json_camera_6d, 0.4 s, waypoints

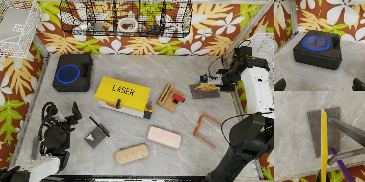R 390 -25 790, -4 26 96, 6 -96 26, 4. L -332 70 743, -20 -80 57, 97 -23 3, 93. Camera 834, 1 -46 -89
{"right": {"position": [0.390, -0.025, 0.790], "rotation": [-0.997, -0.067, -0.024, 0.059, -0.963, 0.263], "gripper": 0.004}, "left": {"position": [-0.332, 0.070, 0.743], "rotation": [-0.106, -0.556, -0.824, 0.974, -0.226, 0.028], "gripper": 0.093}}

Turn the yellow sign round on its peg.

{"right": {"position": [0.389, -0.018, 0.776], "rotation": [-0.994, -0.111, -0.004, 0.107, -0.963, 0.246], "gripper": 0.000}, "left": {"position": [-0.332, 0.070, 0.743], "rotation": [-0.106, -0.556, -0.825, 0.974, -0.226, 0.028], "gripper": 0.093}}
